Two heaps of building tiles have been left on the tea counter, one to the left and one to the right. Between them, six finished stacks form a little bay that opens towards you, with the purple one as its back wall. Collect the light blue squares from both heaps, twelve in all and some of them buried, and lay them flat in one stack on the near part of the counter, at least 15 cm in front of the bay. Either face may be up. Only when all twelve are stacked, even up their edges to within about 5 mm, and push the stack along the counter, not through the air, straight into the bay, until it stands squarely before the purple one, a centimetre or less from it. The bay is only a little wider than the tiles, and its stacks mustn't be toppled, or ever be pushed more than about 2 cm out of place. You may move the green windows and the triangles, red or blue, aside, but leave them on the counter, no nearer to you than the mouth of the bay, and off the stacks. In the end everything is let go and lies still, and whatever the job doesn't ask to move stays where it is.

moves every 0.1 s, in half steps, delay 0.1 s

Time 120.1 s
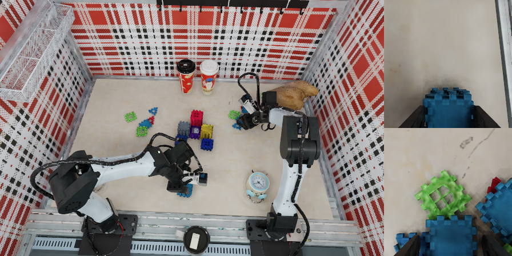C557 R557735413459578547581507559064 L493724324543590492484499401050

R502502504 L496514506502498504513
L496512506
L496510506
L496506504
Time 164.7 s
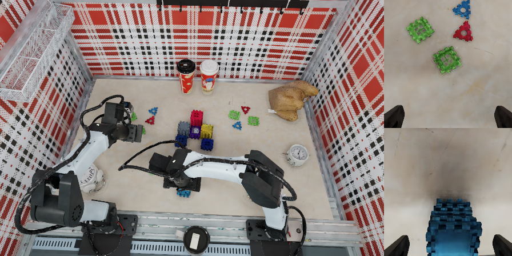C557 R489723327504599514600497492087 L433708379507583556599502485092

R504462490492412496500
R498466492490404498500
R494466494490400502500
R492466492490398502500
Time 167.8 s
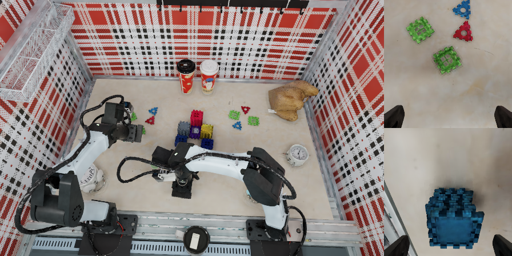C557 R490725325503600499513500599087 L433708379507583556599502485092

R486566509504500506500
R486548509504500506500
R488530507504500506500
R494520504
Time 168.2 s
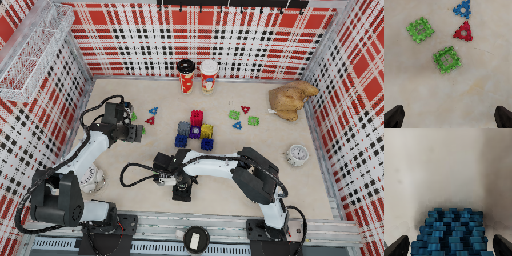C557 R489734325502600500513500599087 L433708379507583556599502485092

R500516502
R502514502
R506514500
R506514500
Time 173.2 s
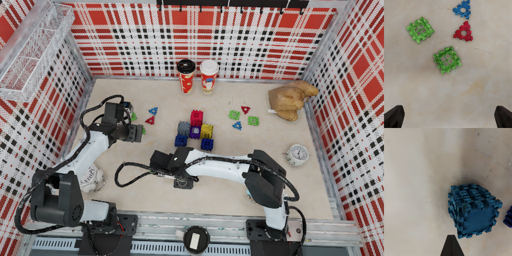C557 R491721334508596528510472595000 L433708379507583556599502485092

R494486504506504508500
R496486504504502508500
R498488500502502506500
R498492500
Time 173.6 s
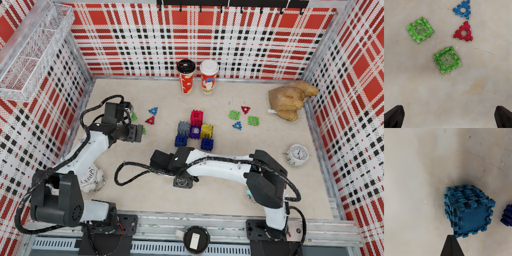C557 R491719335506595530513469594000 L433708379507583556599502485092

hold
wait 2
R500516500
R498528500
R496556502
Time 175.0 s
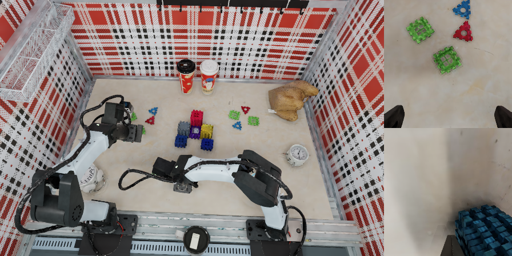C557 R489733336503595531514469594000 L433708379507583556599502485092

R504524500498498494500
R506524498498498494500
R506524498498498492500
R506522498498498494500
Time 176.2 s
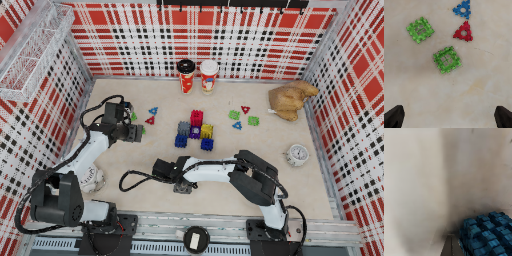C557 R490736336505595530512469594000 L433708379507583556599502485092

R508500534
R512500542
R514500543
R514500543
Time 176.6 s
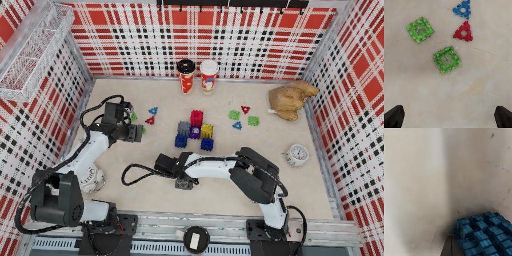C557 R491736341505595531513469594000 L433708379507583556599502485092

R514500543
R514500543
R512500540
R510500538
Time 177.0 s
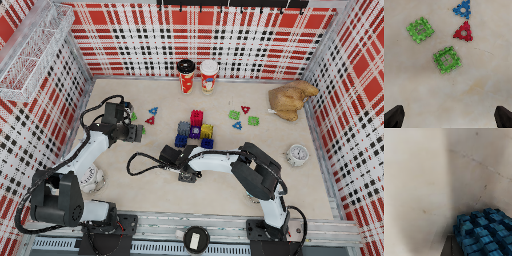C557 R495736348506595531513468594000 L433708379507583556599502485092

R503500528
R499500520
R494500510
R494500506
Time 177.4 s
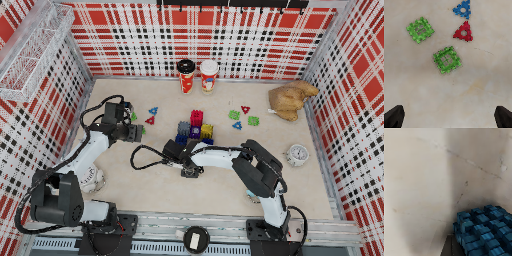C557 R497736351506595531512468594000 L433708379507583556599502485092

R494500506
R494500506
R494500506
R492500506
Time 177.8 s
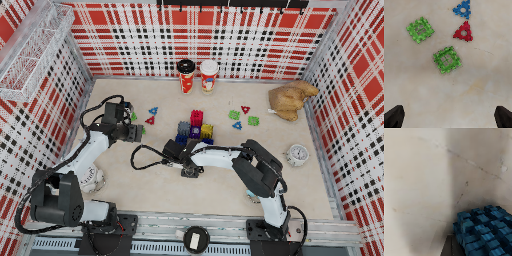C557 R497736352506595531511468594000 L433708379507583556599502485092

R492500504
R494500500
hold
hold
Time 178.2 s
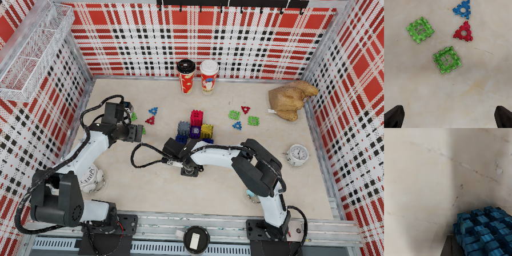C557 R496736353506595531512469594000 L433708379507583556599502485092

R498500502
R498500506
R501500518
R503498526
R506500534
R508500538
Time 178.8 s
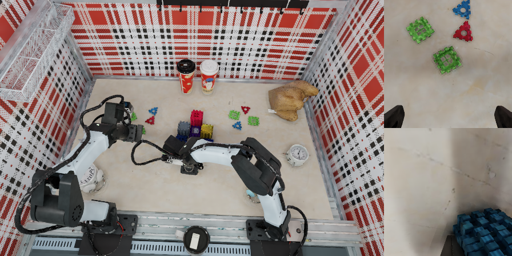C557 R496736356504595530513470594000 L433708379507583556599502485092

R508500540
R506500540
R506500540
R506500540
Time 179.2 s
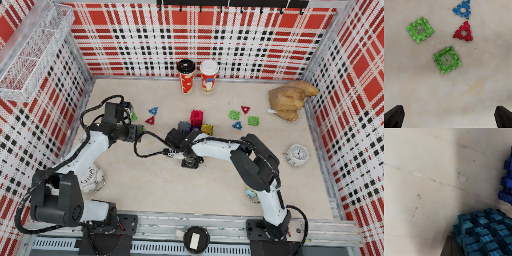C557 R496736362504595530514470594000 L433708379507583556599502485092

R508500538
R508500534
R507500526
R505500520
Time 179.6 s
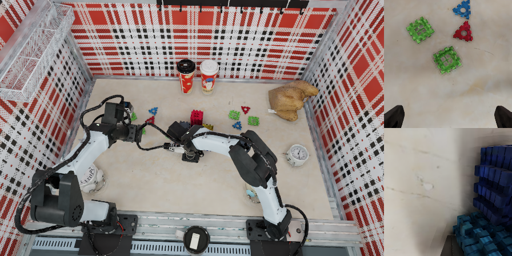C557 R497736368504595530514469594000 L433708379507583556599502485092

R505500516
R507500516
R507500514
R507500512
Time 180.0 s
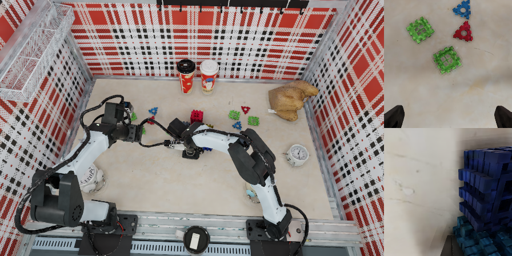C557 R497736371504595531513469594000 L433708379507583556599502485092

R506500506
R506500500
R506500498
R506500498
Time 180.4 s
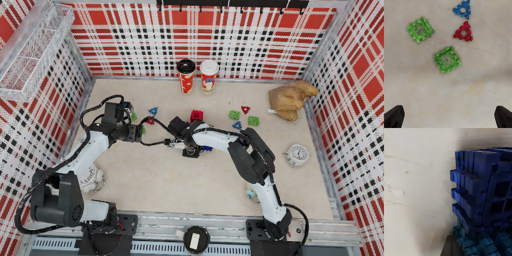C557 R497736373504595531513469594000 L433708379507583556599502485092

R506500498
R504500498
hold
R500484492
R497468486502500502500
R495444476
R493422472
R491380468506502506500
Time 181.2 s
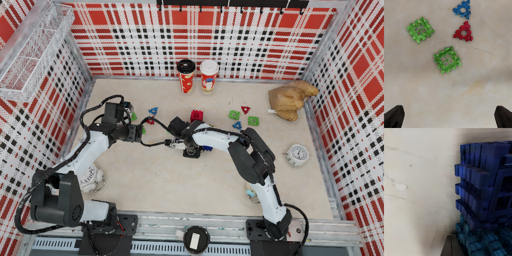C557 R498736371506596529512471595000 L433708379507583556599502485092

R485344471508502510500
R509338472511514518500
R539352470511528522500
R585402468509550530540
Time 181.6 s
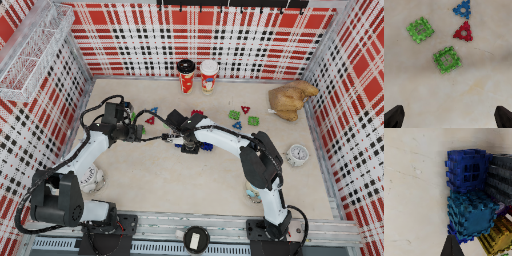C557 R497714368501594533516467593000 L433708379507583556599502485092

R611448471510566538540
R627480480510580544540
R612484493516584551540
R596478502523584557540
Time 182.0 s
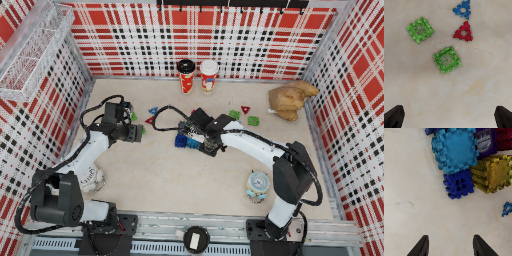C557 R518710363502594534546469583056 L433708379507583556599502485092

R592476506525584561526
R592476508527584561510
R592480508529584561500
R588482508527574555500
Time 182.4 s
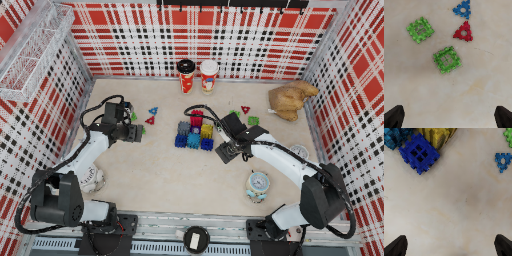C557 R538711361497591542582478552091 L433708379507583556599502485092

R585482510526566549500
R577480511522546539500
R572484509519530529500
R552484508517514519500
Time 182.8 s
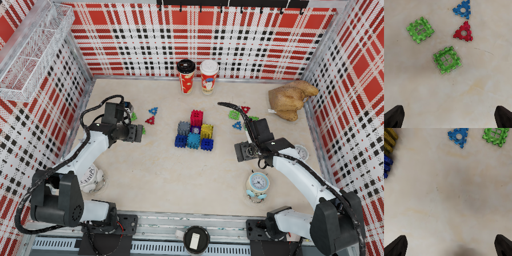C557 R557711360497586550598494517091 L433708379507583556599502485092

R534486506515504513500
R508486508512496509500
R494486508512494507500
R490486508512494505500
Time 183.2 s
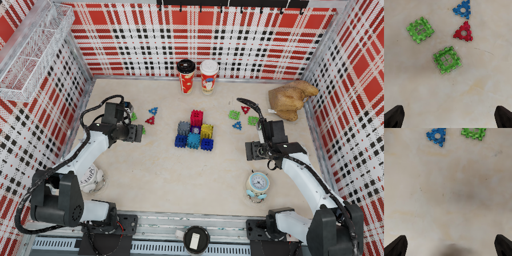C557 R563711360495586551599498513091 L433708379507583556599502485092

R490486508512496503500
R492486508512498503500
R494486508512498503500
R494488506510498502500
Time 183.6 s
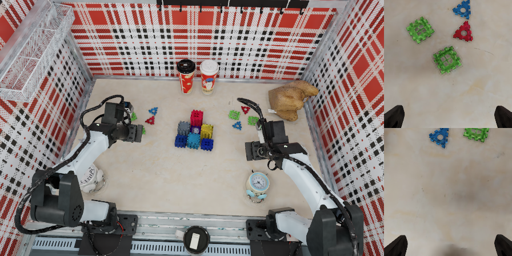C557 R562711360494585553599499514091 L433708379507583556599502485092

R494490506506498502500
R496496504
hold
hold
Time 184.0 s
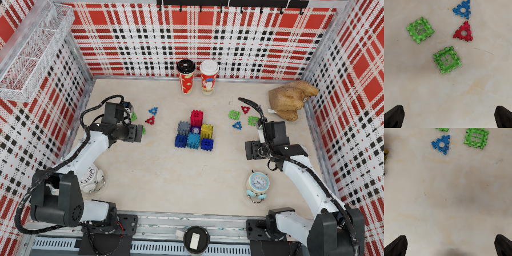C557 R562709361493583556599499514091 L433708379507583556599502485092

hold
hold
hold
hold
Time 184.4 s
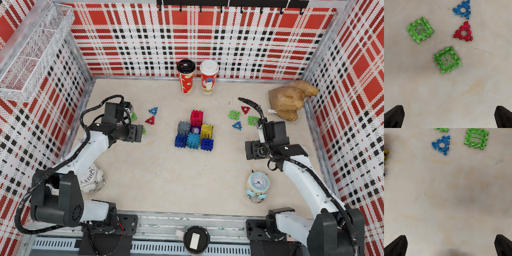C557 R562709361493583556599499514091 L433708379507583556599502485092

hold
hold
hold
hold
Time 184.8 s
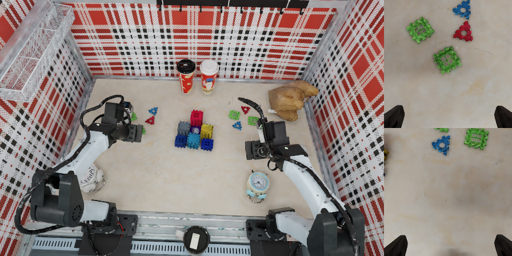C557 R562709361493583556599499514091 L433708379507583556599502485092

hold
hold
hold
hold
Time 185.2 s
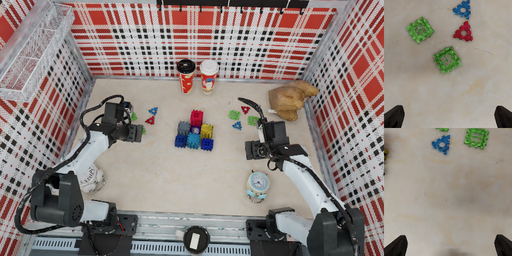C557 R562709361493583556599499514091 L433708379507583556599502485092

done
